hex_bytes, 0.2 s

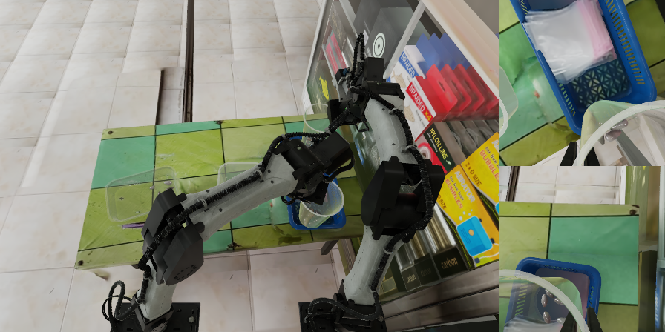R 257 643 592, -17 84 52, 98 9 18, 8. L 148 653 352, 19 93 32, 93 -7 -36, 6. Camera 825, 2 84 55, 100 -2 0

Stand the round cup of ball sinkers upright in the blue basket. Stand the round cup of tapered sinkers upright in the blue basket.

7FD7FF803800800800FFF7F78048037F780A805FFF
